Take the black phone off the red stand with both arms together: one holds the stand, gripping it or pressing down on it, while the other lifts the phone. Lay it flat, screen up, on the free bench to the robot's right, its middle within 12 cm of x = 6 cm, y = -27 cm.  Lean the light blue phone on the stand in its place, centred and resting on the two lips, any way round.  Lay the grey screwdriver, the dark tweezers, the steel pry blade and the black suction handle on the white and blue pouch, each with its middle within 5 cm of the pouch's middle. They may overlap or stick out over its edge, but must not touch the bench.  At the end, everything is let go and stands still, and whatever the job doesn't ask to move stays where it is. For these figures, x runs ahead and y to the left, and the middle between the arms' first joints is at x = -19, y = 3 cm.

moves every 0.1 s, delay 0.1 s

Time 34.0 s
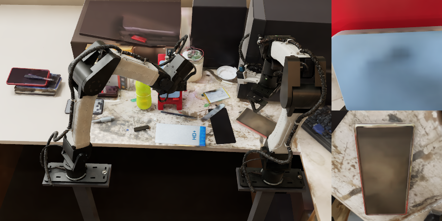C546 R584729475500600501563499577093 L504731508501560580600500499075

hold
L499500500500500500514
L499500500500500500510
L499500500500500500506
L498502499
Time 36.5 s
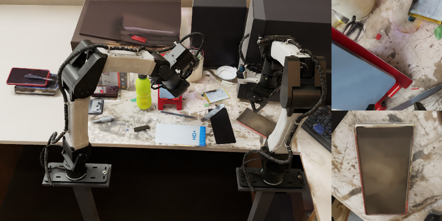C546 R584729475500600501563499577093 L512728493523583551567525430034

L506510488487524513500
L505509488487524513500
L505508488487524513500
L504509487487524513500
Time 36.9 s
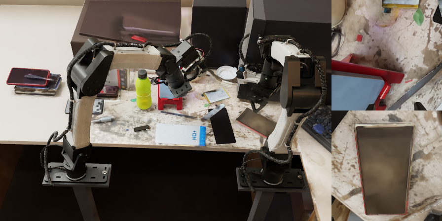C546 R584729475500600501563499577093 L515730491523590538545525414034

L502510486487524514500
L501510485486524514500
L501509484486524514500
L500509483486524514500
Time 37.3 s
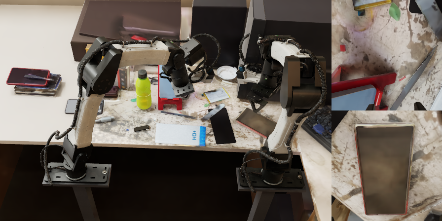C546 R584729475500600501563499577093 L518732489518595526521522405034

L499510482485524514500
L499511481485525514500
L498512480485524515500
L495509481487518512500
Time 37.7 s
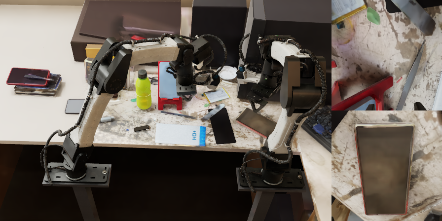C546 R584729475500600501563499577093 L520734488512598516497517401034

L494509481488514509500
L494509482489511508500
L497510484490509507500
L499512485490509507500
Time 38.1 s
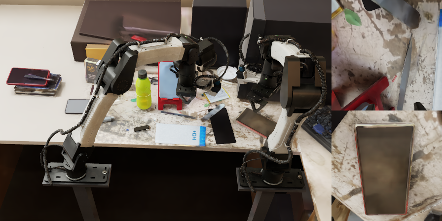C546 R584729475500600501563499577093 L520736487506599510482511402034

L498512484490509507500
L497509485490507506500
L496506487491504504500
L496503488492502503500
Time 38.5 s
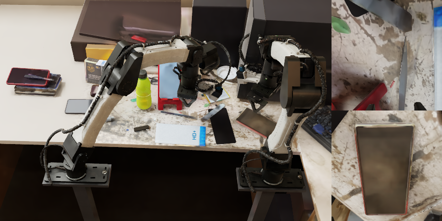C546 R584729475500600501563499577093 L521739486502600507475507404034

L496503488493501503500
L496503489493501503500
L497503489493501503500
L497503490494500502500
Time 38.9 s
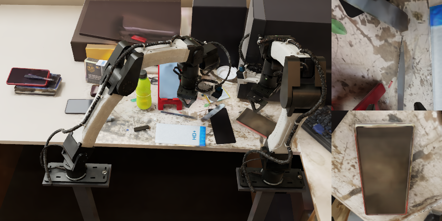C546 R584729475500600501563499577093 L521739485501600505473505404034

L497502492495500502500
L497501494497500501500
L499500497
hold
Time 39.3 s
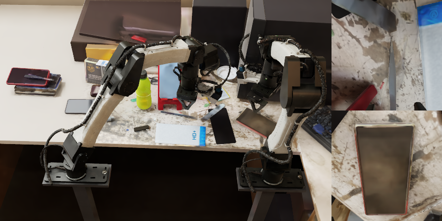C546 R584729475500600501563499577093 L520739483500600500473500404034

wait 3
L500513501
L500523501
L500530501
L502524503
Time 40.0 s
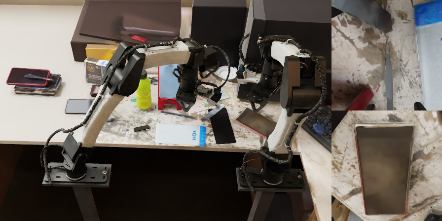C546 R584729475500600501563499577093 L519742482498600499473498404034

L505521505
L505518505502500498500
L504519504
L503519503
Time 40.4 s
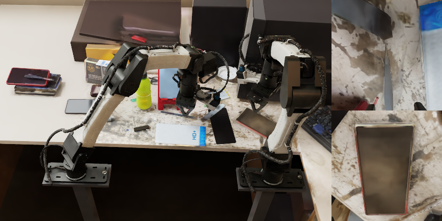C546 R584729475500600501563499577093 L519748482498600499473498404034

L502518503
L502516503
L503515503
L502516503
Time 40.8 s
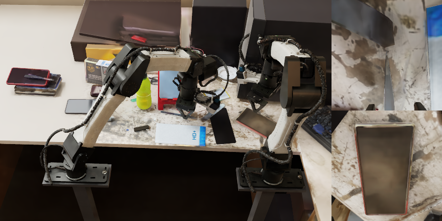C546 R584729475500600501563499577093 L519751482498600499473498404034

L502514503
L501511502
L502508503
L501507502
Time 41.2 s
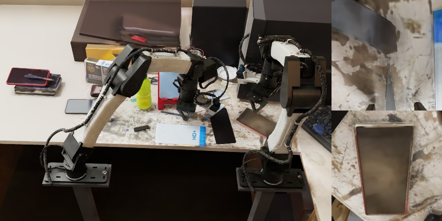C546 R584729475500600501563499577093 L520753482498600499473498404034

L501506502
L501506502
L501505502
L501503502
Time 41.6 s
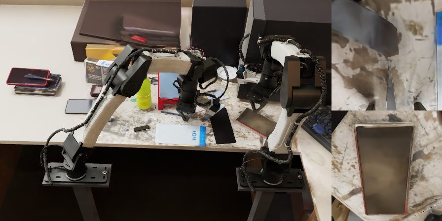C546 R584729475500600501563499577093 L520754482499600499473499404034

L500502501
hold
hold
hold
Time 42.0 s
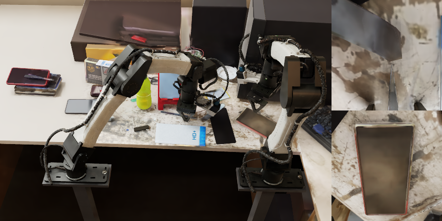C546 R584729475500600501563499577093 L520755482500600500473499404034

hold
L499500500501500500465
L499500500501500500465
L498500500500500501487
L498500500500500500492
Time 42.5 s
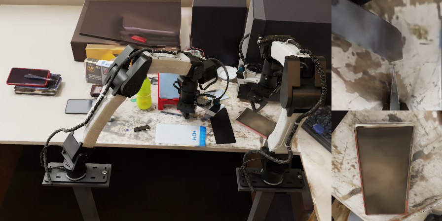C546 R584729475500600501563499577093 L520755483500600500473500404009

L498500500500500500492
L499500500500500500492
L499485499
L499470498
L500460484500493500492
L502450471500487500492
L504462466501485499492
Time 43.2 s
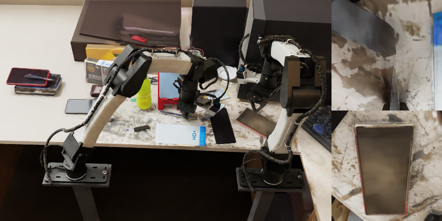C546 R584729475500600501563499577093 L520753480498600499475498403009

L503474470501485498492
L498489478501486498492
L499497486501487498492
L503492496502490496492
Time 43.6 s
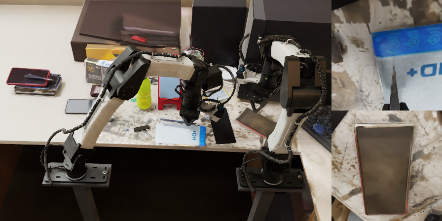C546 R584729475500600501563499577093 L520751469495600497483496401009

L508488502503492494492
L510488503504495493492
L508490503503496494492
L507491502503497495492
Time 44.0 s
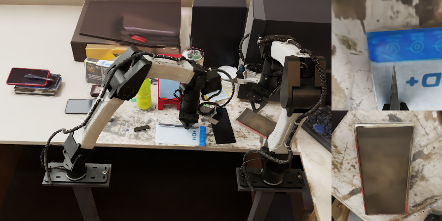C546 R584729475500600501563499577093 L519754469495600497489497401009

L507494502502497495492
L507496502502497495492
L507498502502497496492
L506498502502497496492
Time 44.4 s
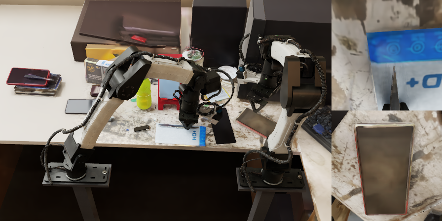C546 R584729475500600501563499577093 L519754469496600498489497401009

L505497502502497496492
L505497501502497497492
L505497501501497497492
L505497501501497497492
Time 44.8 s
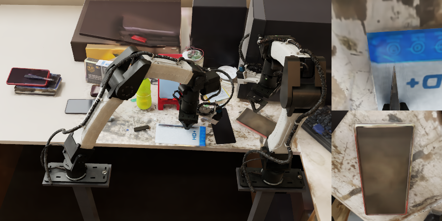C546 R584729475500600501563499577093 L519754469497600498489498401009

L505497501501497497492
L505497501501497497492
L505497501501497497492
L505497501501497497514
L505497501501497497507
L505497501501497497500
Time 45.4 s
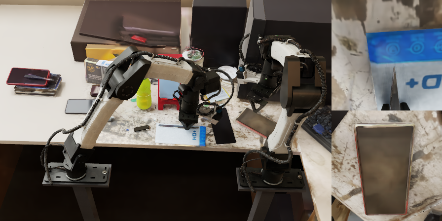C546 R584729475500600501563499577093 L520754469497600498489498401014

L504497503501497498500
L504497502501497498500
L504497502501497497500
L504497502501498497500
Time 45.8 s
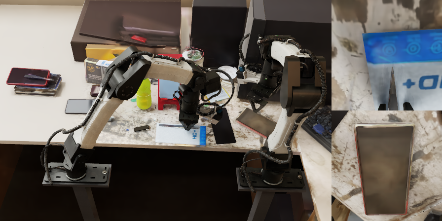C546 R584729475500600501563499577093 L520754469497600498490498401015

L499480502501498498500
L494464502501498498500
L481460503501496498518
L468458503501494498518
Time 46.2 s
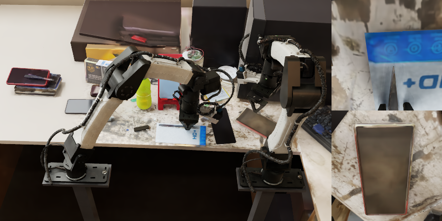C546 R584729475500600501563499577093 L520753469498600499491499400019

L454462503500492499509
L462473503500494500500
L463481502499494501500
L462485501500495501500
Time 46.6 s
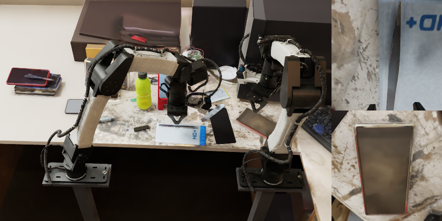C546 R584729475500600501563499577093 L509745470500600500498500400033

L454485501500494500500
L466483504501495498500
L470481507502496497500
L469483506503496497500
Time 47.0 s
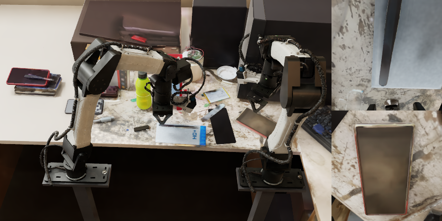C546 R584729475500600501563499577093 L496744470497600498506498400033

L459486504502496498500
L468485505502497498500
L469485506502498498500
L466486505502498498500
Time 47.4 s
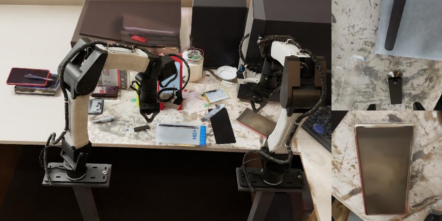C546 R584729475500600501563499577093 L485742470498600498513499401033

L456487503502497499500
L467486504
L469487505502499499500
L465489505502500499500
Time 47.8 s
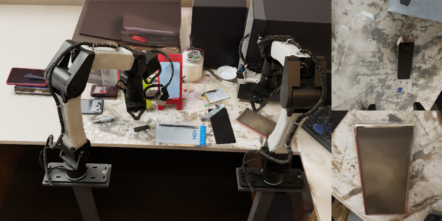C546 R584729475500600501563499577093 L473741472499600499519499402033

L455491505501498500500
L466490504
L468491506502503500500
L465494506501504500500
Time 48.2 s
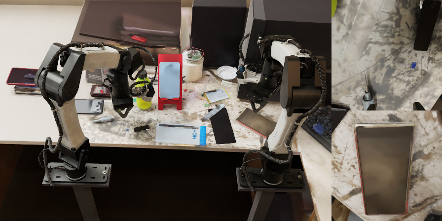C546 R584729475500600501563499577093 L462740474499600499525499403033

L456495508501503500500
L467494508502504500500
L474503507502506500500
L478511506502507500500
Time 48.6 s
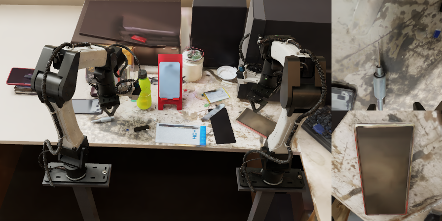C546 R584729475500600501563499577093 L450741476499600498528499404033

L477515506502505500500
L480514508502504500500
L489513508502505500500
L494513506501505500500
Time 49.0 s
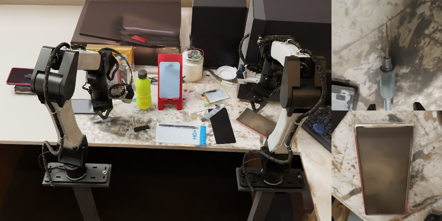C546 R584729475500600501563499577093 L444746477500600499526499404033

L497512503501504500500
L497510502500503500500
L497508502
L497508502
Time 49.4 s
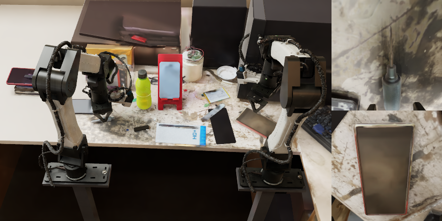C546 R584729475500600501563499577093 L444751477500600500524500403033

L497508501
L498508500
L498505500
L498502500
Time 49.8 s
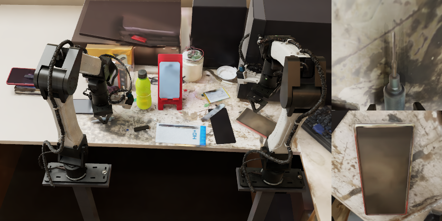C546 R584729475500600501563499577093 L443754478500600500524500403033

L498499500
L497499499
L497499499
L498499499
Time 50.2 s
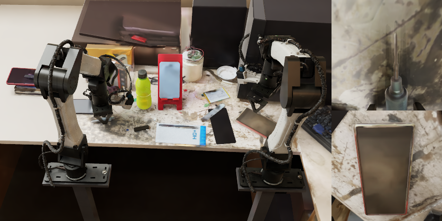C546 R584729475500600501563499577093 L443754478500600501523501403033

L499499498
hold
hold
hold
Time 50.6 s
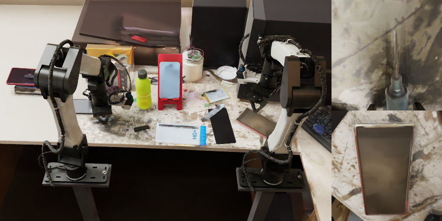C546 R584729475500600501563499577093 L443754478500600500522500403033

hold
hold
hold
hold
L500499502
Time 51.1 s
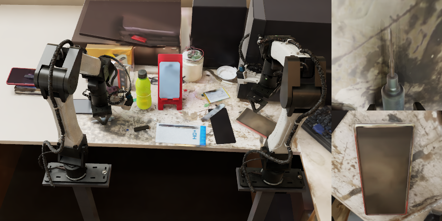C546 R584729475500600501563499577093 L443754477500600499522499403033

L500499502
L501499502
L501499502
L501499502
L501499502
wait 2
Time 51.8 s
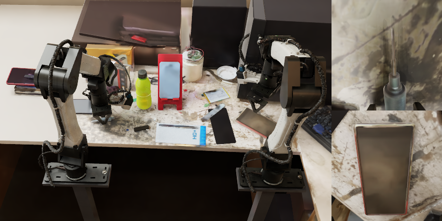C546 R584729475500600501563499577093 L443754478500600499522500403033

hold
hold
L500500500501500500467
L500500500501500500467
L500500500500500500486
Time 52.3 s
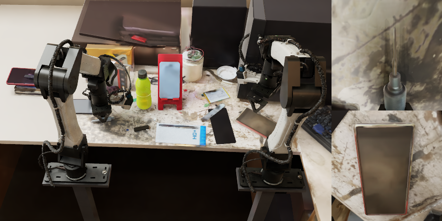C546 R584729475500600501563499577093 L443754478500600500522500403015

L500500500500500500486
L500500500500500500486
L503484500
L505468499
L518463496501502500490
L530466491
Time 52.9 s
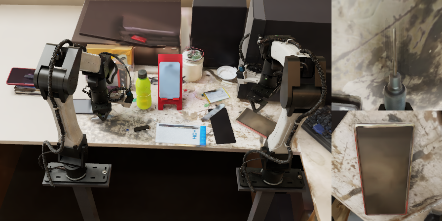C546 R584729475500600501563499577093 L444750479500600500522500402015

L535475485499502501490
L535485483498500501490
L536490486499499501490
L538494487499499501490
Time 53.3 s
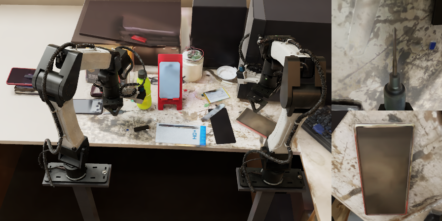C546 R584729475500600501563499577093 L456743476500600501514501401015

L540496489499499501490
L541498490499498501490
L541499490499498501490
L541499490499498501490
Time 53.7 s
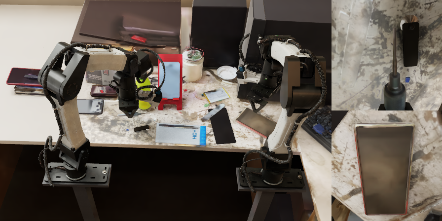C546 R584729475500600501563499577093 L471741472500600500510500400015

L541499490499499501490
L541499490
L541499489499499501490
L541500489500499501490
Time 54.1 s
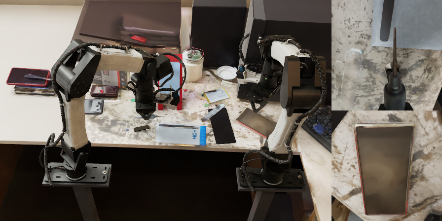C546 R584729475500600501563499577093 L483741469500600500506500400015

L540500489499500501490
L534509490
L527515492499499501490
L520519493
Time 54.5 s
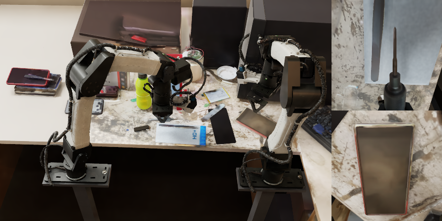C546 R584729475500600501563499577093 L498742465500600500503500400015

L520517497
L520511501502498497490
L517510503502498496490
L513510504502499496490
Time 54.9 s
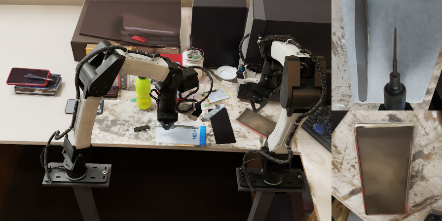C546 R584729475500600501563499577093 L501746463497600498503498400015

L510512504502499497490
L508514502
L506515501
L504517500
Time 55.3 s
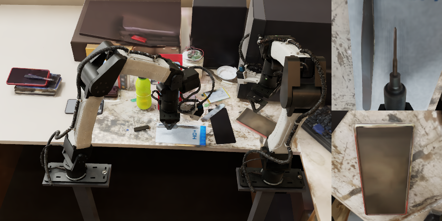C546 R584729475500600501563499577093 L503748464499600500503500400015

L502518498
L501515498
L501511498
L502509499
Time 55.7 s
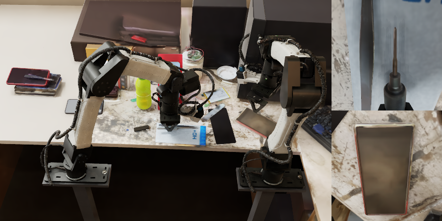C546 R584729475500600501563499577093 L504750464499600500503500400015

L502509499
L501509498
L501509498
L500508498
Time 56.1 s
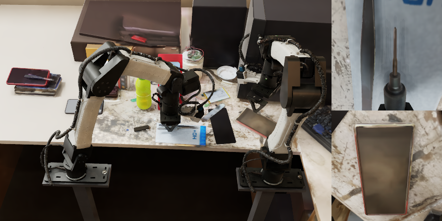C546 R584729475500600501563499577093 L504751464500600500503500400015

L501505499
hold
hold
hold
